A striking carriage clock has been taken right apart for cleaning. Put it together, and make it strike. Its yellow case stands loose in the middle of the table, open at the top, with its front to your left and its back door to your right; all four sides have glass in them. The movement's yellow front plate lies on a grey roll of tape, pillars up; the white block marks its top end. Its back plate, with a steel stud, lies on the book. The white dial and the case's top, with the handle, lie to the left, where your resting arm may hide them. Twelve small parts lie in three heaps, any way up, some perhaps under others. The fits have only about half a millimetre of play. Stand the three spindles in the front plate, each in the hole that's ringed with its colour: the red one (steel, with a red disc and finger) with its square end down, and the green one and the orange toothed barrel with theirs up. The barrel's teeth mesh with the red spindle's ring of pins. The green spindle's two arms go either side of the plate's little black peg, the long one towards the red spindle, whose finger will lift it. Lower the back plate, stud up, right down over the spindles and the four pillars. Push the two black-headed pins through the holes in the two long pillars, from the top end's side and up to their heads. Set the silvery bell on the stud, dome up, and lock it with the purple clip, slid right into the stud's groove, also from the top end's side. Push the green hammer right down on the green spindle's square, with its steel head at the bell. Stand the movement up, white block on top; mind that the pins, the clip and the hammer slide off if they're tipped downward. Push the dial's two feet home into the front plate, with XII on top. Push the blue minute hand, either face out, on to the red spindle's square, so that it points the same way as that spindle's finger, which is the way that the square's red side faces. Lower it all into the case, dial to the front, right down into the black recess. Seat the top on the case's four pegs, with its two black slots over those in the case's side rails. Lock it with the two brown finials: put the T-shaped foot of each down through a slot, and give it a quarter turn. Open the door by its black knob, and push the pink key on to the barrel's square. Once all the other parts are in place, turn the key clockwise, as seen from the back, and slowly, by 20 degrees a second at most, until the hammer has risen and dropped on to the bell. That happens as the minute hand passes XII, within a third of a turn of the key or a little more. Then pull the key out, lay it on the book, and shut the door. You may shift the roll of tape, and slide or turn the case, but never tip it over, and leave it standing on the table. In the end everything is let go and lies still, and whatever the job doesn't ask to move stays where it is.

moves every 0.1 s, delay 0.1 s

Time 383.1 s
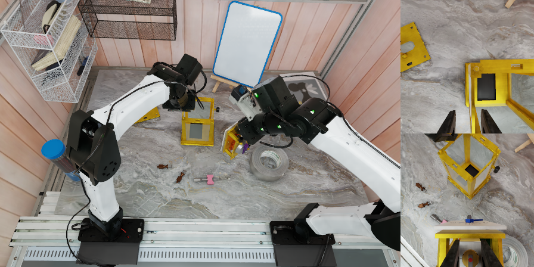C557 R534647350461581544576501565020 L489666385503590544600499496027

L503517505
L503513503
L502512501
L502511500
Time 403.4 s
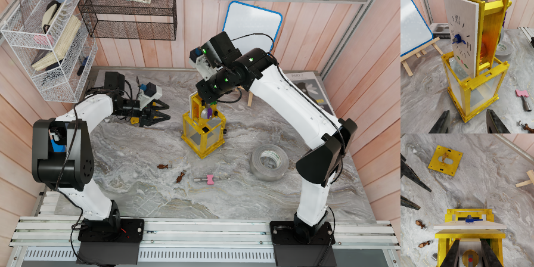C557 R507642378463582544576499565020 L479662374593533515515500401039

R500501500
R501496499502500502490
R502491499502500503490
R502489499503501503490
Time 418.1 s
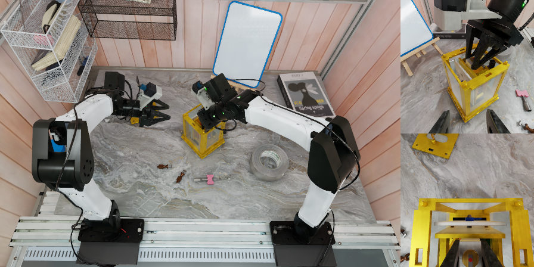C557 R508672377461581544576501565020 L479662374593533515515500401039

hold
R500499502
R500499502
hold
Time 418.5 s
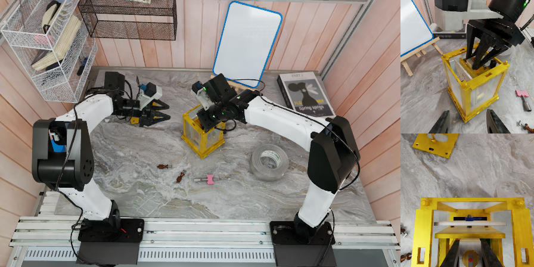C557 R508672377462582544576501565020 L479662374593533515515500401039

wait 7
R501502502
R503502503
R503502503500501500490
R503502504
R503502503
R503502503
R502502503
R502502502
R501502502
R502502502
R501502502
R501502502
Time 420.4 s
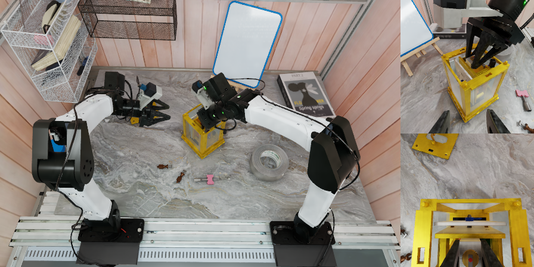C557 R508671378462581544576501564020 L479662374593533515515500401039

R500502501
R499502500
R499502500
R500503499
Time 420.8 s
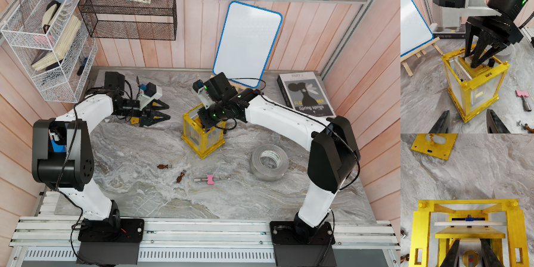C557 R508671378462581544577501564020 L479662374593533515515500401039

R500503499
R500503499
R500503499
R500503498
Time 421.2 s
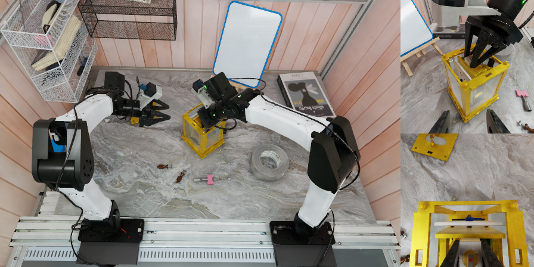C557 R508671378462581545577501564020 L479662374593533515515500401039

R500503499
R500504499
R500505499
R500506499
R500507499
R501508499
R500508499
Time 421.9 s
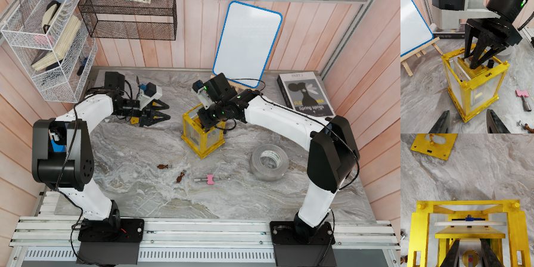C557 R508672378462581545577501564020 L479662374593533515515500401039

R500508500
R501508499
R501509499
R502508498
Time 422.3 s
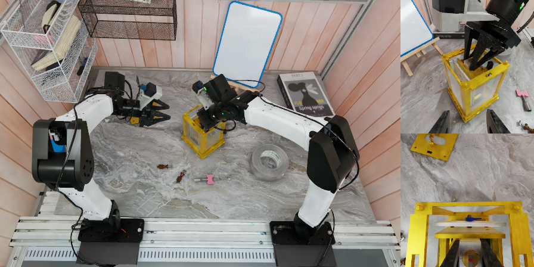C557 R508672379461580545577501564020 L479662374593533515515500401039

R502508498
R502508498
R502508498
R502508498
R502508498
R502507498
R502507498
R502507498
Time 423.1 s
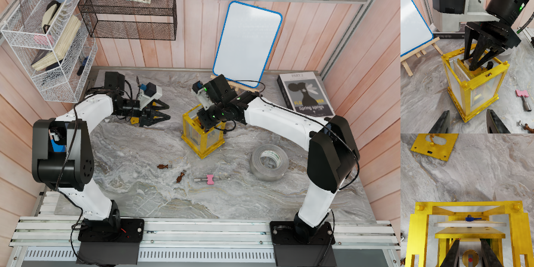C557 R508673378461580545577501564020 L479662374593533515515500401039

R501507498
R502507498
R502507499
R502507499
R501507498
R501505498
R502503499
R503502499
R502500499
R502498498
R502497498
R502495498
R502493498
R502493498
R503493498
R503493499
R503493498
R502493498
R502493498
R502493499
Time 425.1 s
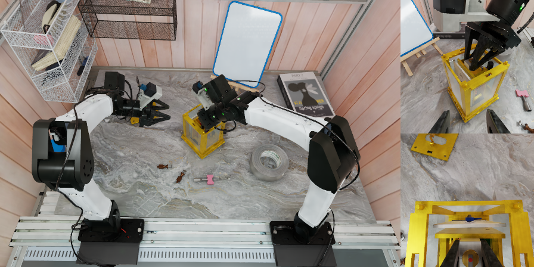C557 R508673378461580545577501564020 L479662374593533515515500401039

R502494498
R502494498
R501495499
R500495501
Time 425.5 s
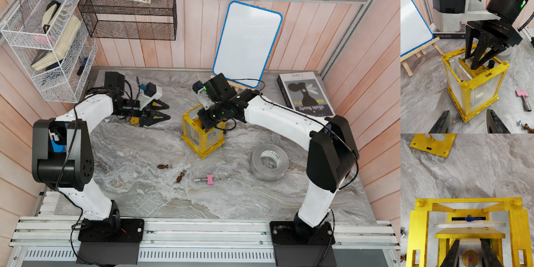C557 R508672378463582543577501564020 L479662374593533515515500401039

R499495502
R499495502
R499495502
R499495501
R499495501
R499495501
R499496501
R499496501
R499496501
R499496502
R498496500
R496497499
R496497499
R497498500
R497498500
R497498500
R497498500
R497498500
R497498500
R498498500
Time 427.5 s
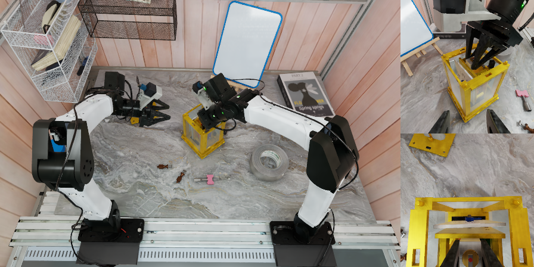C557 R508672378463582544577500564020 L479662374593533515515500401039

R498498500
R498499499
hold
hold
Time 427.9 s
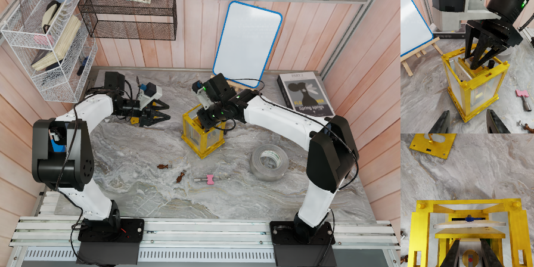C557 R508672378463581545577500564020 L479662374593533515515500401039

hold
hold
R501501499
R501501499
R501501499
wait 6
R501500500501500499490
hold
hold
hold
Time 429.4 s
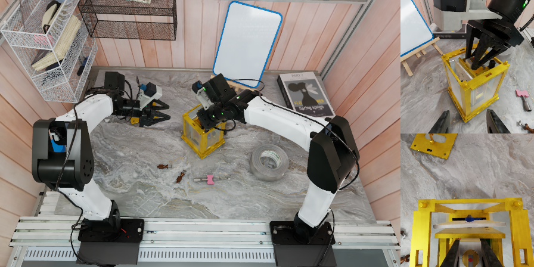C557 R508672378463581545577500564020 L479662374593533515515500401039

hold
hold
hold
hold
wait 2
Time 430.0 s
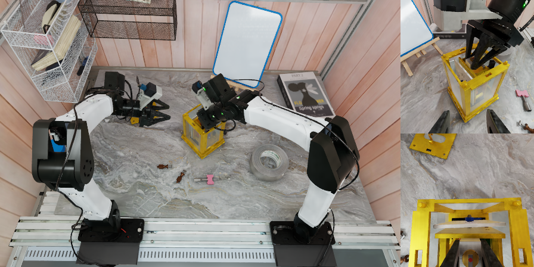C557 R508672378463581545577500564020 L479662374593533515515500401039

R500500501
hold
R500502501
R499503501
R499505501
R499506501
R499507501
R499507501
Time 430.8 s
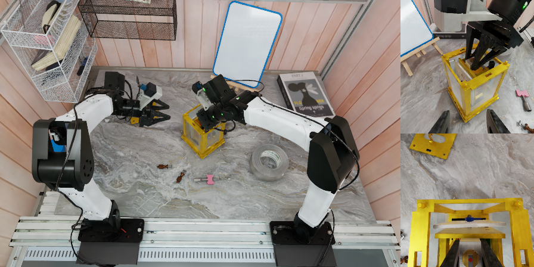C557 R508672378463581545577500564020 L479662374593533515515500401039

R500508500
R500509500
R500509500
R500509500
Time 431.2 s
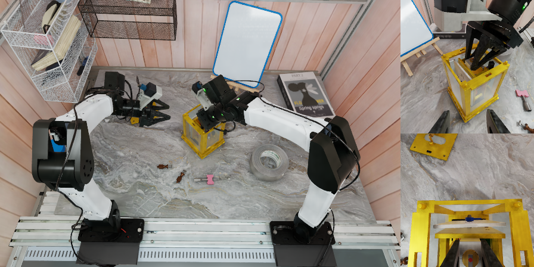C557 R508672378462580546577500564020 L479662374593533515515500401039

R500509500
R500509500
R501509500
R501508500
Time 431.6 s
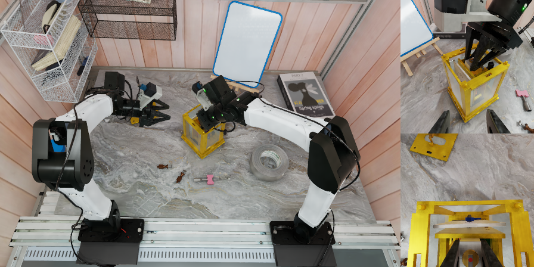C557 R507672378462580546577500564020 L479662374593533515515500401039

R501507499
R501507499
R501507499
R501506500
R501506499
R501506499
R501506499
R501504499
R501502499
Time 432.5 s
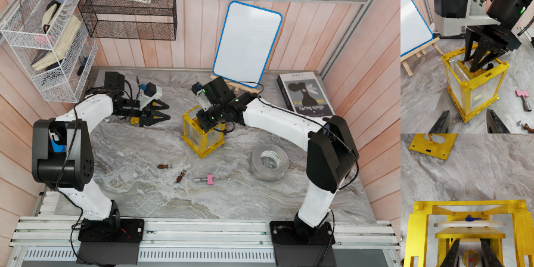C557 R507673378462580546577499564020 L479662374593533515515500401039

R501502499
R501502499
R501502499
R501502499
R501502499
R501502499
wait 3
R501501499499500499514
hold
hold
R500502498499500499489
